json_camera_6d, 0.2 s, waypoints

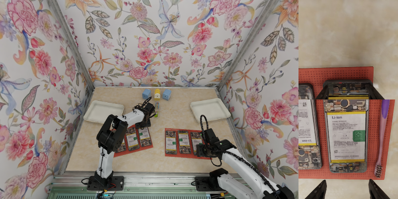R 326 323 841, 0 42 91, 100 4 -2, 57. L -50 188 994, -7 42 90, 97 -17 15, 57. Camera 913, 1 -63 -78
{"right": {"position": [0.326, 0.323, 0.841], "rotation": [0.049, -0.907, 0.419, 0.999, 0.045, -0.019], "gripper": 0.057}, "left": {"position": [-0.050, 0.188, 0.994], "rotation": [-0.215, -0.891, 0.399, 0.974, -0.166, 0.154], "gripper": 0.057}}

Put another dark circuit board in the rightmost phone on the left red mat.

{"right": {"position": [0.326, 0.323, 0.841], "rotation": [0.049, -0.907, 0.419, 0.999, 0.045, -0.021], "gripper": 0.056}, "left": {"position": [-0.049, 0.188, 0.991], "rotation": [-0.215, -0.891, 0.399, 0.974, -0.167, 0.153], "gripper": 0.061}}
